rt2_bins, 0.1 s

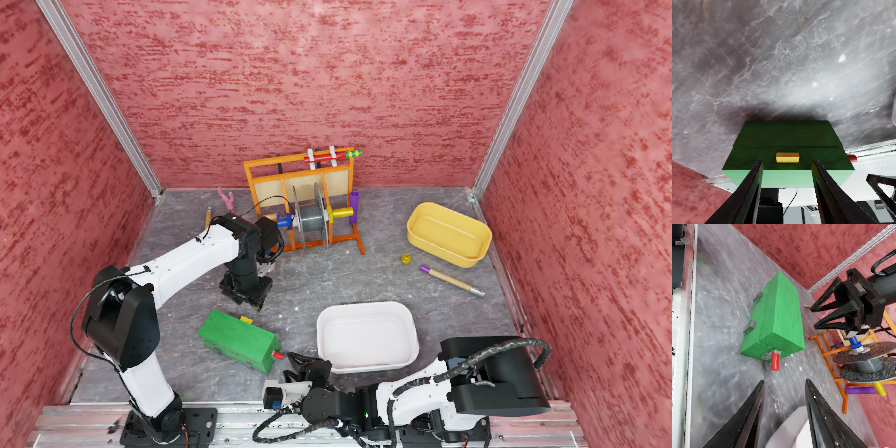R 102 38 102, 65 68 -35, 66 -26 71, 40. L 242 146 117, -16 7 -98, -38 -92 -1, 49. Camera -131 -60 883, 63 -1 -77, -1 -100 0

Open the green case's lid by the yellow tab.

0 128 128 128 128 128 128 145 128 128 128 128 128 128 122
